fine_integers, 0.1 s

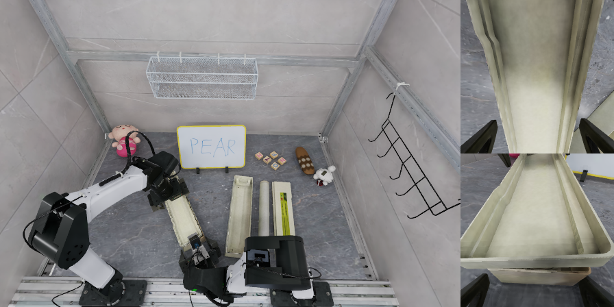R 142 56 32, 79 46 -41, 50 -86 0, 92. L 288 141 99, 11 -17 -98, 45 -87 20, 93. Camera -119 -53 869, 64 -2 -77, 0 -100 2
14205,5559,3199,-23397,-6299,-15130,9221,28840,14128,9899,28647,6978,1059,9320

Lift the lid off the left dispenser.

15607,6100,2457,-23709,-5984,-15287,9340,29161,13683,7935,29062,7127,345,9336
